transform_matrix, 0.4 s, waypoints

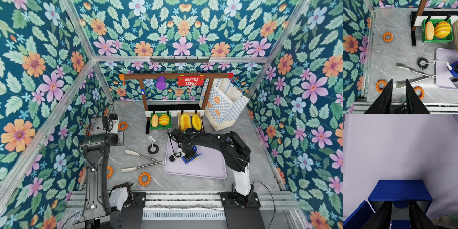R 242 -29 27, 1 -7 -100, 87 48 -3, 33. L 239 340 256, 57 1 -82, 1 -100 0, 26. Camera -127 72 901, 63 -1 -78, 0 -100 1
right matrix: -0.486 0.874 0.006 0.242 0.872 0.485 -0.070 -0.029 -0.065 -0.029 -0.998 0.027; gripper: 0.033
left matrix: 0.821 0.014 0.571 0.239 0.011 -1.000 0.008 0.340 0.571 0.000 -0.821 0.256; gripper: 0.026

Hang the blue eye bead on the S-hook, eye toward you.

right matrix: -0.487 0.874 -0.005 0.241 0.871 0.485 -0.084 -0.031 -0.070 -0.046 -0.996 0.021; gripper: 0.018
left matrix: 0.821 0.012 0.571 0.239 0.010 -1.000 0.007 0.340 0.571 -0.001 -0.821 0.256
